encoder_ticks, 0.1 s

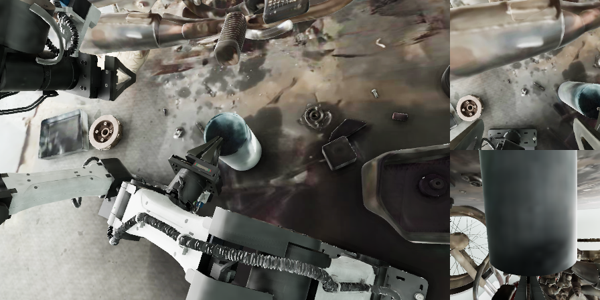R joints 91 114 86 -81 68 -68, 151 41 176, 93 -11 -35, 13 99 3, 4. L joints -26 65 92 -92 -12 -23, 197 230 315, 46 0 -89, -1 -100 -1, 94. Camera 49 -192 712, 16 37 -92, 33 -90 -30
3081,3346,3029,1128,2820,1277,4,1749,2791,3096,1005,1915,1786,94

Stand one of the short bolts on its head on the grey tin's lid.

3081,3361,3017,1156,2810,1270,0,1749,2791,3096,1005,1915,1786,94
